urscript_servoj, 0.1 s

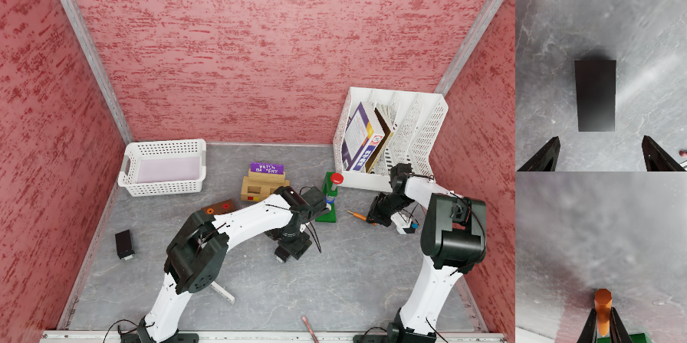R joints -10 116 78 -47 -15 110, 391 -335 20, 14 22 -97, -87 50 -1, 14. L joints -54 120 101 -66 -1 -12, 256 -33 82, 6 -5 -100, -66 -75 0, 77. Camera -128 71 884, 64 -2 -77, 0 -100 2
servoj([-0.1756, 2.0265, 1.3678, -0.8177, -0.2681, 1.9155]) # right
rq_move(216) # right
servoj([-0.9372, 2.1017, 1.7654, -1.1571, -0.0146, -0.2081]) # left
rq_move(44) # left

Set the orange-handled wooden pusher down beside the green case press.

servoj([-0.1766, 2.0194, 1.3696, -0.8265, -0.2677, 1.9164]) # right
rq_move(171) # right
servoj([-0.9361, 2.1047, 1.7610, -1.1484, -0.0164, -0.2060]) # left
rq_move(42) # left
